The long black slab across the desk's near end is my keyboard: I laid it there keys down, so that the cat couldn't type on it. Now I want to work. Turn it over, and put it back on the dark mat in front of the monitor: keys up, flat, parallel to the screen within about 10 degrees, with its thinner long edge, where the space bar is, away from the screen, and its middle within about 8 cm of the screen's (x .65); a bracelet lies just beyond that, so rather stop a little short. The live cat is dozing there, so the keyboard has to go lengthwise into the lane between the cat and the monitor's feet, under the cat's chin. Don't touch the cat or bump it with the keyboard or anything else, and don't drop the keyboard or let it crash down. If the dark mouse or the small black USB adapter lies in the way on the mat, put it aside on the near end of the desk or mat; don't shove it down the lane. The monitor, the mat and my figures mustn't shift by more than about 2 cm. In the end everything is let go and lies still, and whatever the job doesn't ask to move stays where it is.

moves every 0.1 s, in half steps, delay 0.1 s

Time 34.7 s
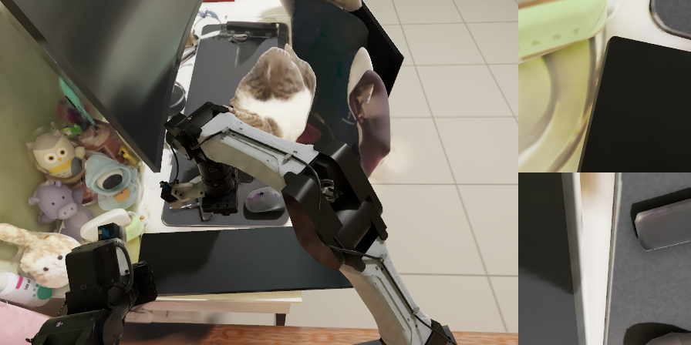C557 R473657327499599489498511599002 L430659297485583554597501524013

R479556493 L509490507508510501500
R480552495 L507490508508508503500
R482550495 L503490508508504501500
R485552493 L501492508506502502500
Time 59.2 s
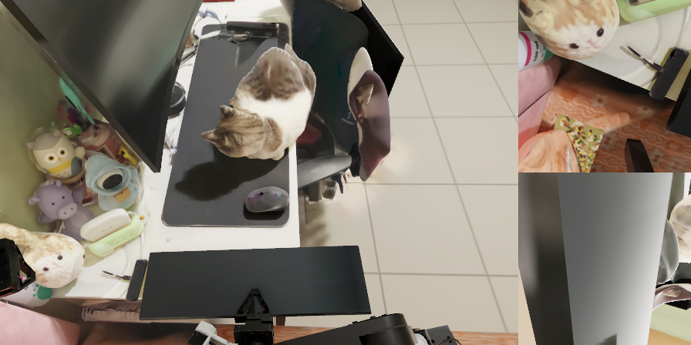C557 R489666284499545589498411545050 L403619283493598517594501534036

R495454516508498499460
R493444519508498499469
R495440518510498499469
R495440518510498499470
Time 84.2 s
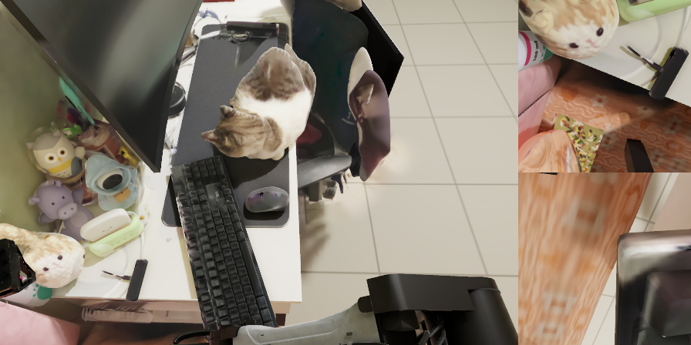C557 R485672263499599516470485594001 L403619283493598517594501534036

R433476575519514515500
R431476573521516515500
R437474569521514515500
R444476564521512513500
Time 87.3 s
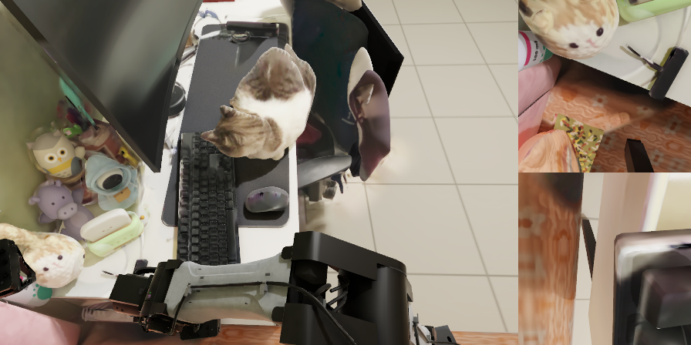C557 R466670282501599516490484598001 L403619283493598517594501534036

R471478596519508509500
R471478596521508509500
R471478598521508507500
R471478598521506507500
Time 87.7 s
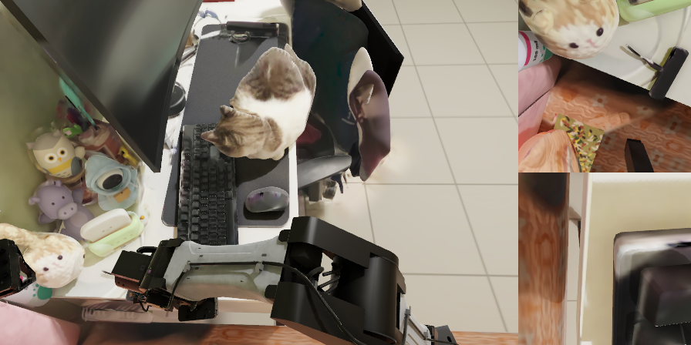C557 R464670289501599515492485599001 L403619283493598517594501534036

R473478596521506509500
R474478594523506508500
R474480590523506508500
R474480588523506508500
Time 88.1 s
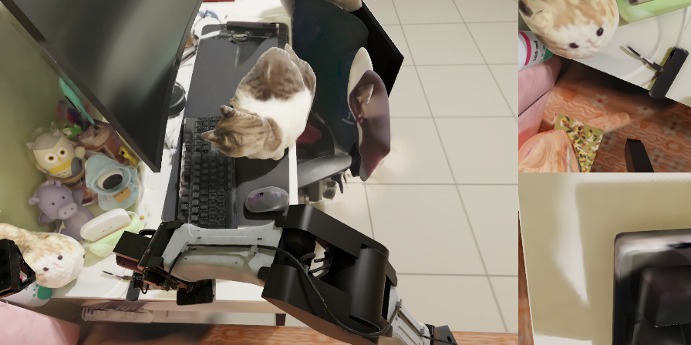C557 R463670295502599515493485599001 L403619283493598517594501534036

R474480588523506508500
R474480590523506508500
R472480592525506510500
R472478592525508510500
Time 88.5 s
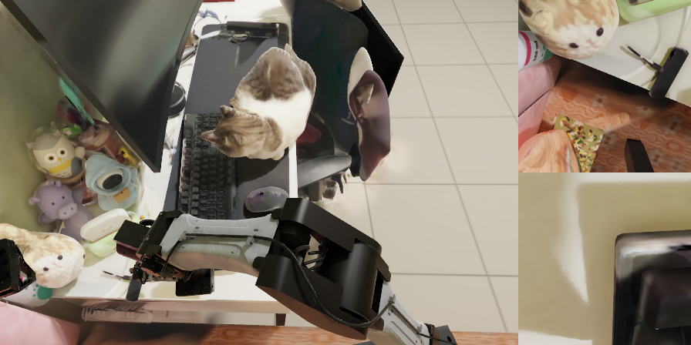C557 R462670299503599514493486599001 L403619283493598517594501534036

R472478592525508510500
R472478590525506510500
R476478586525506510500
R476478582525506510500
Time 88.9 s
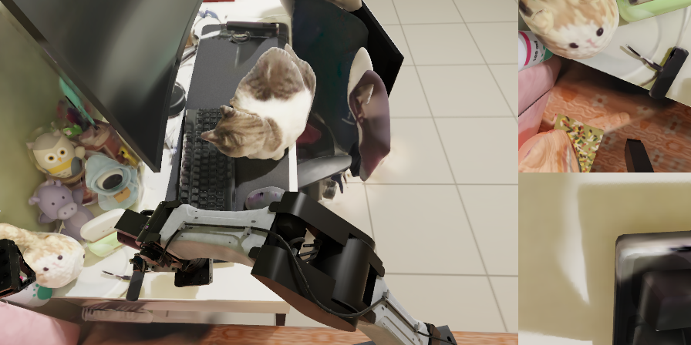C557 R461670303503599514494486599001 L403619283493598517594501534036

R476478582525506510500
R474478584525506510500
R474478586525506510500
R476478582525506510500
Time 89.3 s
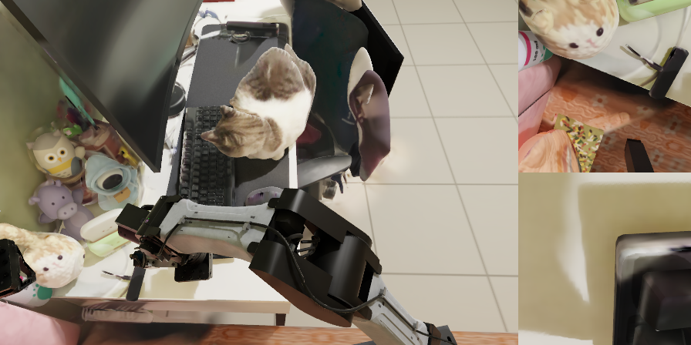C557 R461670305503599514494486599001 L403619283493598517594501534036

R477478576525506510500
R477478570525506510500
R477478568525506510500
R477478568525506510500
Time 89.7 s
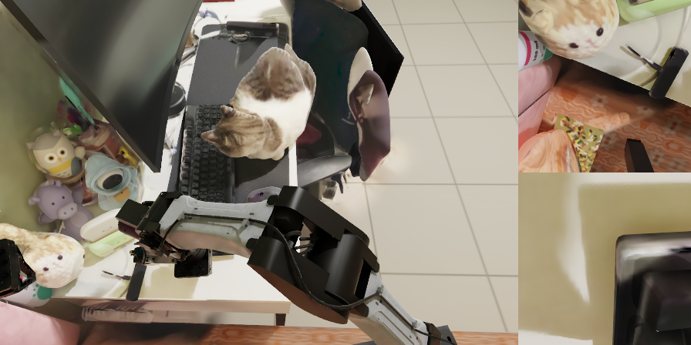C557 R461670307503599514494486599001 L403619283493598517594501534036

R477478568525506512500
R477478568525506512500
R477478568525506512500
R471480578525510512500
R466480587525512510500
R463480601525514512500
R463478609525514512500
R468478614525512514500
R472478616527510512500
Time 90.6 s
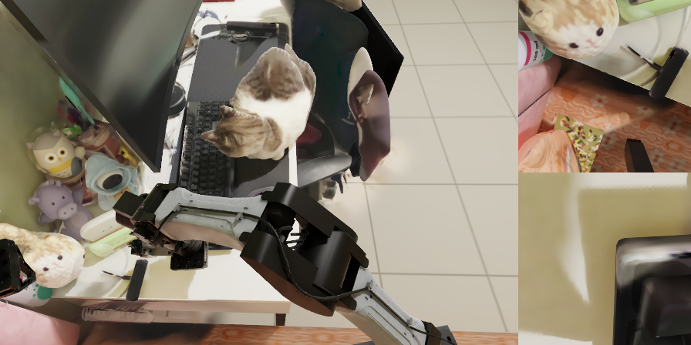C557 R458670311504599513497487599001 L403619283493598517594501534036

R478478614525508510500
R480478612525506510500
R482478612525506508500
R484478611525506508500
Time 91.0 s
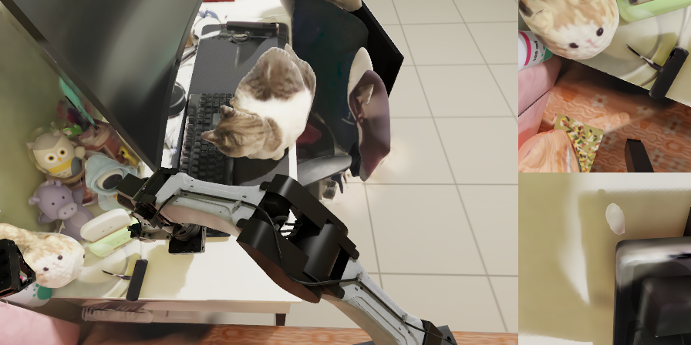C557 R457670319503599514499486599001 L403619283493598517594501534036

R486478611525506508500
R487476609525506508500
R489476597525506508500
R490478585525506508500
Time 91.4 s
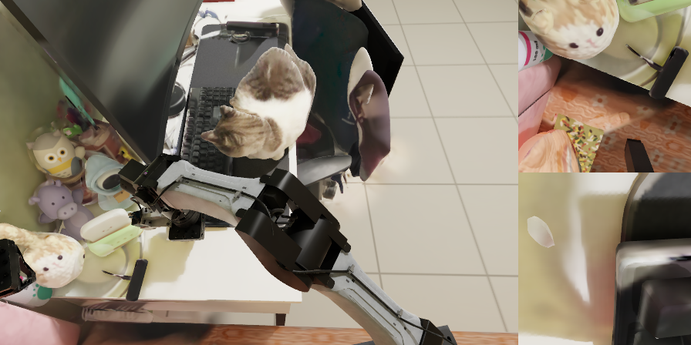C557 R456670325503599514499486599001 L403619283493598517594501534036

R497482546525504508500
R505484514522504506500
R509486489525506508500
R508478469523508508500
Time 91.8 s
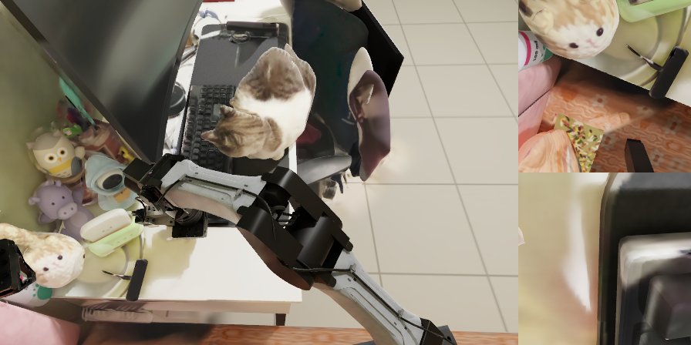C557 R457671327503598518499482598002 L403619283493598517594501534036

R498474474517508511500
R482470473519514517500
R476468476522522523500
R478466475528532526500
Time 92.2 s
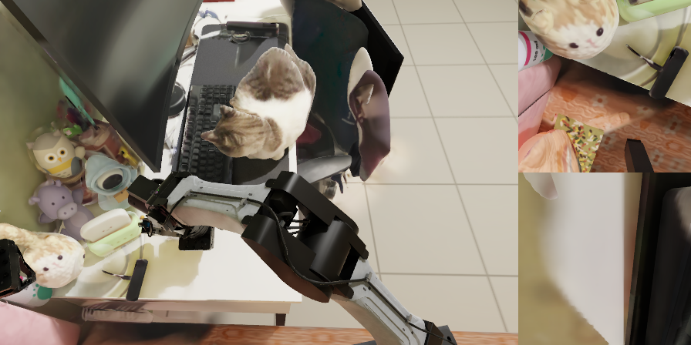C557 R461672323504597524501476597002 L403619283493598517594501534036

R472462478532536528500
R471460484536540532500
R471458490538544533500
R474456494539546535500
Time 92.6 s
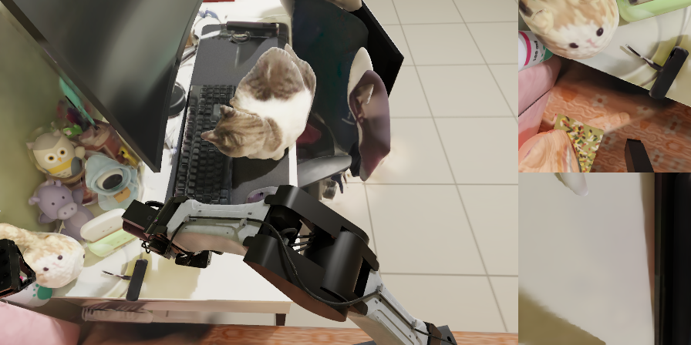C557 R461672317503592538517462591002 L403619283493598517594501534036

R472456498539546537500
R474456502537546542500
R476456504537544544500
R476456508535542548500
